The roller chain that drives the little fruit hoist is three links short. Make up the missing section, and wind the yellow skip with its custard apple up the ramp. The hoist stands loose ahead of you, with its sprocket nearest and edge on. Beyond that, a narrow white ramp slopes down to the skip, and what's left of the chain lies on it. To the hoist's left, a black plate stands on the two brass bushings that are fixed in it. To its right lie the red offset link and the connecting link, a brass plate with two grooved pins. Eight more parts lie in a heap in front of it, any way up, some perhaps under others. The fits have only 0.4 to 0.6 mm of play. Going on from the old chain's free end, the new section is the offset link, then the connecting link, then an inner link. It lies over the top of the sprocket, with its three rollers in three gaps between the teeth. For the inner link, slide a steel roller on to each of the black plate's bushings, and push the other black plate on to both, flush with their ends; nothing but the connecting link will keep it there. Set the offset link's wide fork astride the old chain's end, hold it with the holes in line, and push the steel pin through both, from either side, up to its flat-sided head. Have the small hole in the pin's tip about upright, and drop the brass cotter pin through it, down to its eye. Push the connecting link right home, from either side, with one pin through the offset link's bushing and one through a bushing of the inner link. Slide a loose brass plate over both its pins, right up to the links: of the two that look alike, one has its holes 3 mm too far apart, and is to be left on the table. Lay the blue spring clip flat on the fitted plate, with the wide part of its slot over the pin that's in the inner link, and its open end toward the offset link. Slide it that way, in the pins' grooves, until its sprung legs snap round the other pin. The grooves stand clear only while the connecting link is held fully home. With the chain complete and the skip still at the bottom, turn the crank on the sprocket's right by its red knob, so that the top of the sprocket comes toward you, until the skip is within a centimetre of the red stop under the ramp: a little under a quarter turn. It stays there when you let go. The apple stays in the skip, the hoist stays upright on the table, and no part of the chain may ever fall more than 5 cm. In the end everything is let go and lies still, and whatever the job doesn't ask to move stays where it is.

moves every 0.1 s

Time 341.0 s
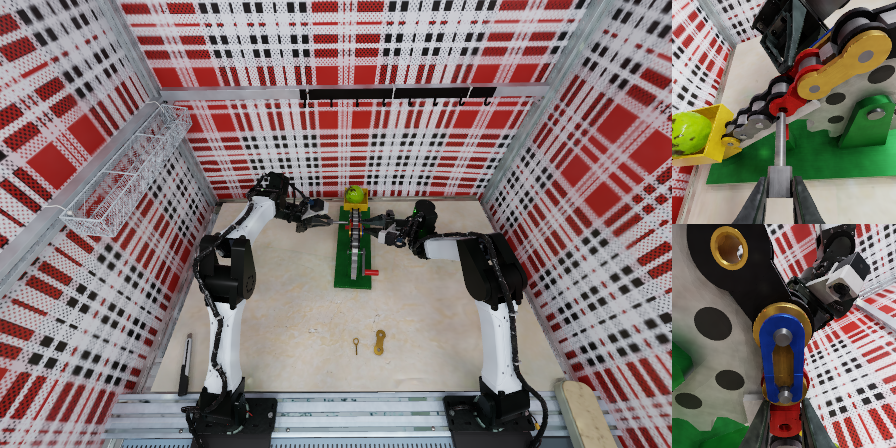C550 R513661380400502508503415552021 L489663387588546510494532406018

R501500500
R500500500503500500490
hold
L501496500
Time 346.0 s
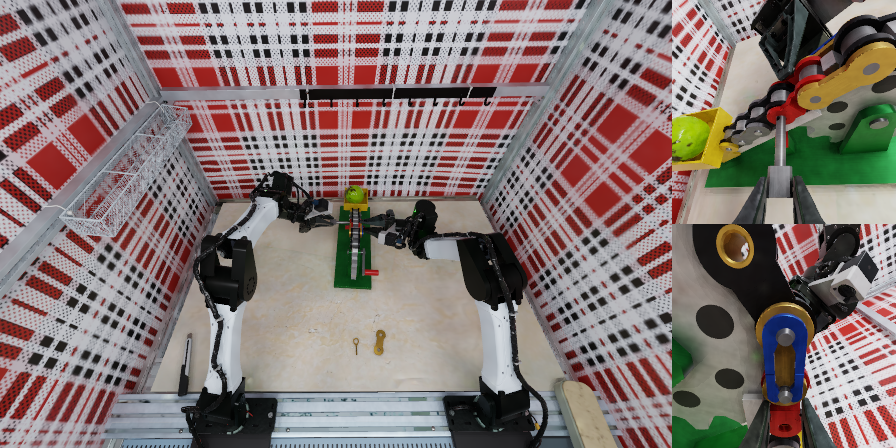C550 R513661380400501509503413549021 L492662386588547511495533406018

L502500500507500499490
L502500500508500499490
L503500500508501499490
L504500500509501499490
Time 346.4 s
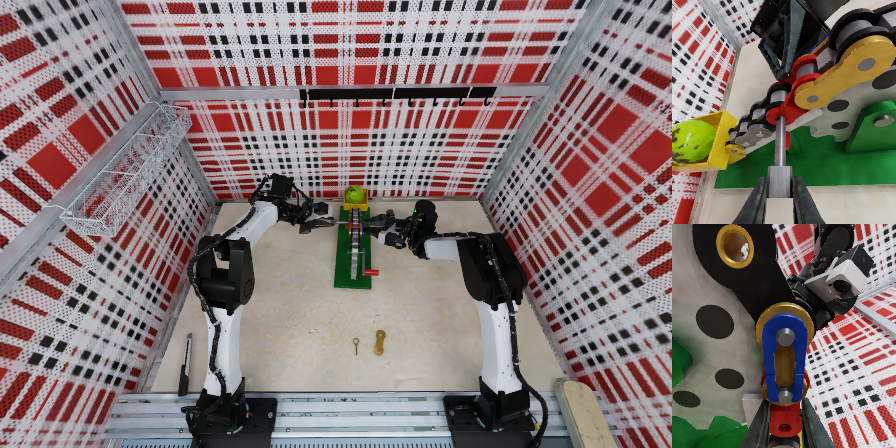C550 R513661380400501509503413549021 L492663386588545515495540408018

L505500500509501499490
L505500500511501499490
L506499500511501499490
L507499500512501499490
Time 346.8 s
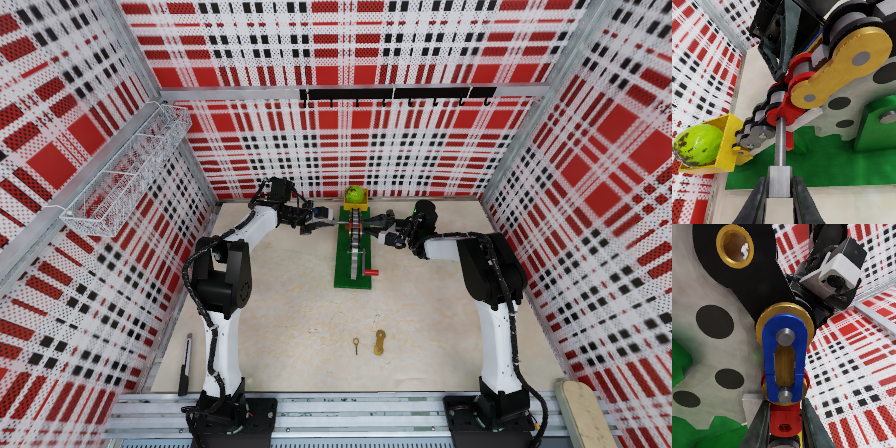C550 R513661380400501509503413550021 L492663386588543518495547412018

L507500500509501499490
L507499500506501499490
L505499500503501500490
L502499500
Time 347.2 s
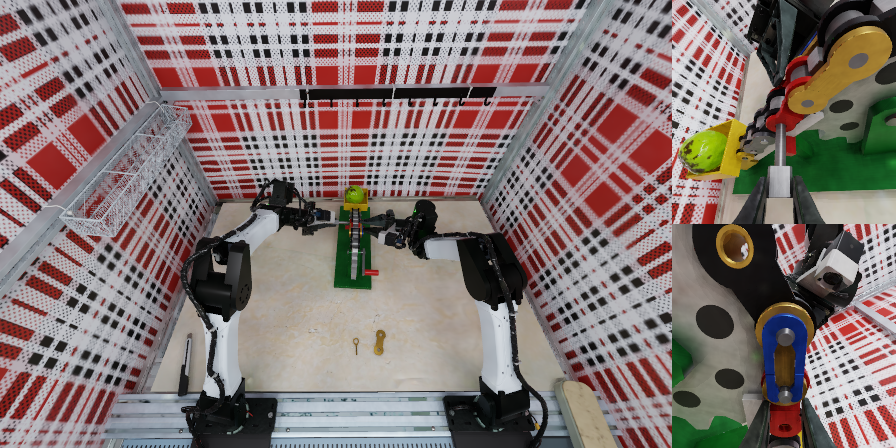C550 R513661380400501509503413550021 L494663386588542521495553415018

hold
hold
R500500500500500500514 L502499500
R500500500500500500511 L504500500
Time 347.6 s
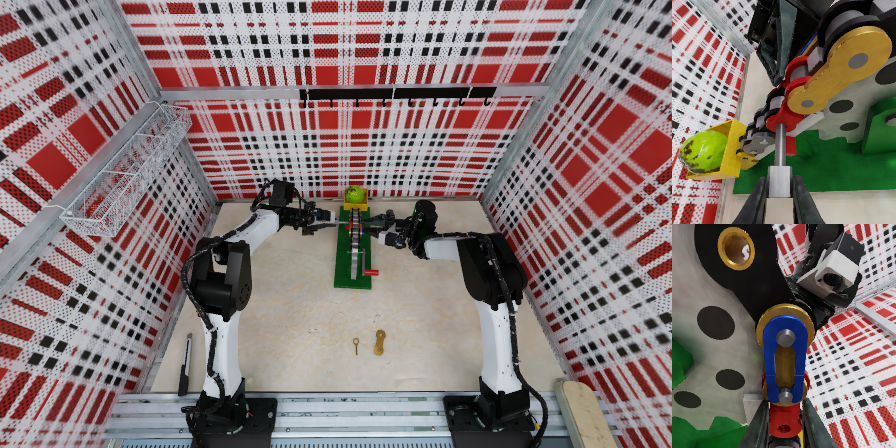C550 R513660379400501507502413549027 L494663386588542521495553415018

R500500500500500500508 L506500500
R500501505499503499500 L507500500502500499490
R501501507499504499500 L507500500
R501501507499505499500 L506500500
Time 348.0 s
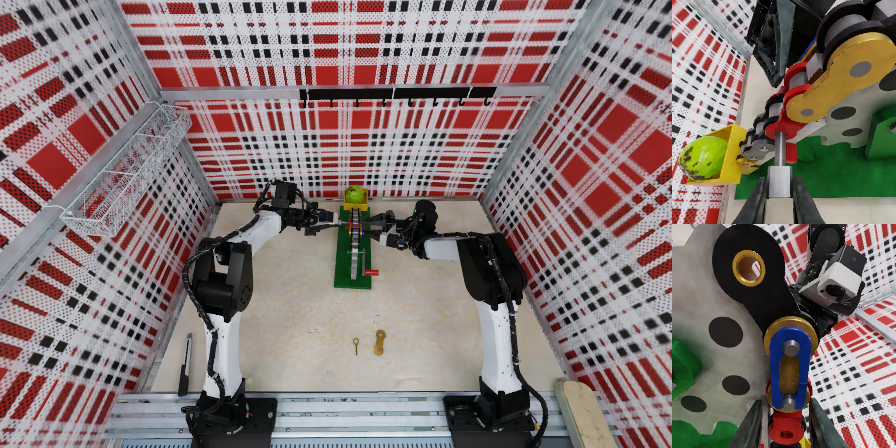C550 R513660378400501504501413549031 L496663386589541521494555416018

R501501507498504499500 L506500500
R500500505498503500500 L506500500
R500499504 L506500499503500500490
R500498502 L505500499505500499490
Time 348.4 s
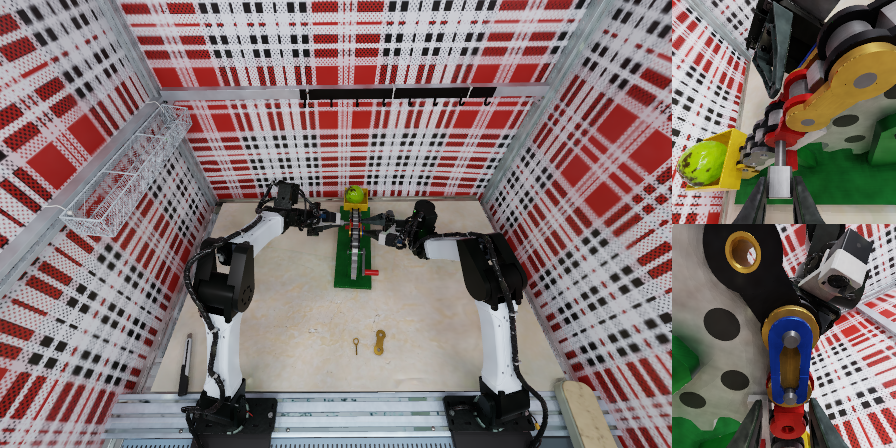C550 R513661379400502507502414550031 L498663386589541521494555417018

R500498501 L504500500508500499490
R500498501 L505500500509500499490
R500498500 L506500500510500499490
R500498500 L506500500511500499490
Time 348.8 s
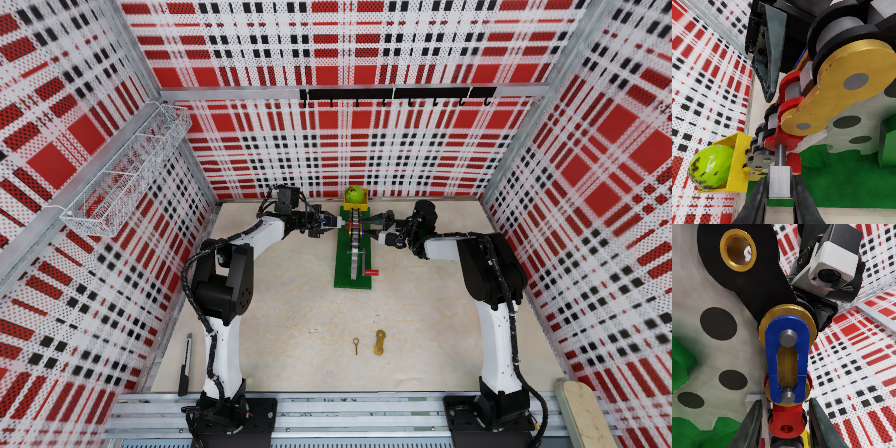C550 R513661380400502508502414551031 L499663385589538526495563423018

L505500500511500499490
L506499500511500499490
L507499500511501499490
L509500500510501499490
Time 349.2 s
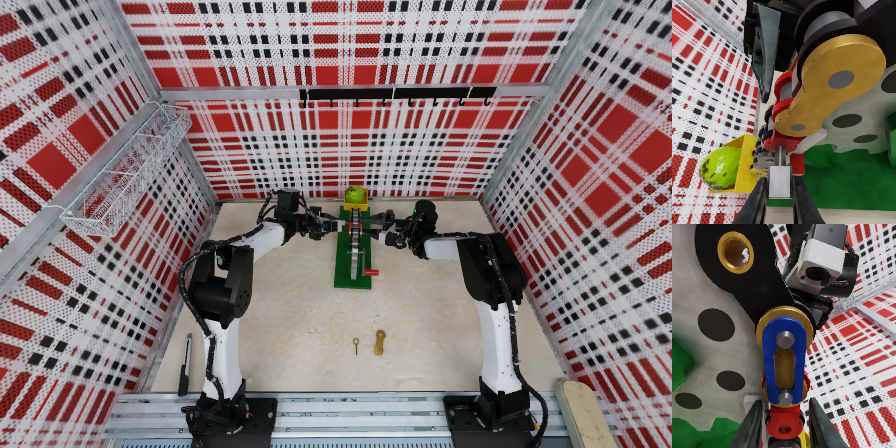C550 R513660380400501508503414550031 L499663385589535530496570428018

L511499500508501500490
L512499500506501500490
L514499500504501500490
L515499500504501500490
L516499500504501500490
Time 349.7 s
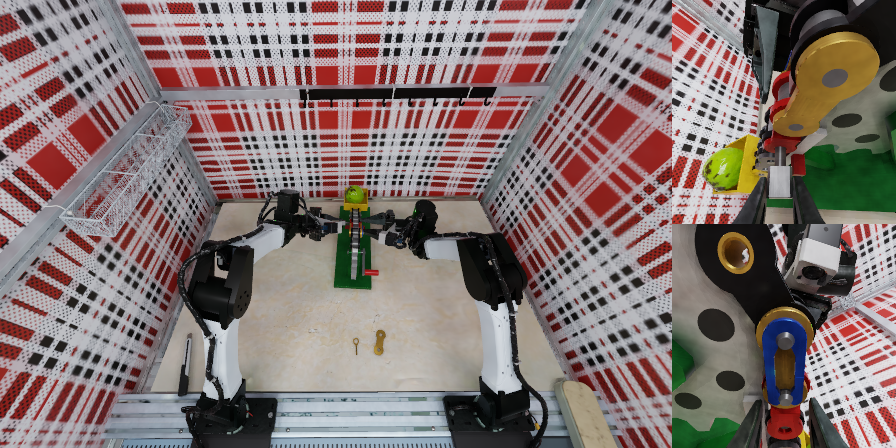C550 R513660380400501508503414550031 L499663385589534530497571430018

L517499500504501500490
L511500500
L506500501
L506500501
L506500500
L506500500
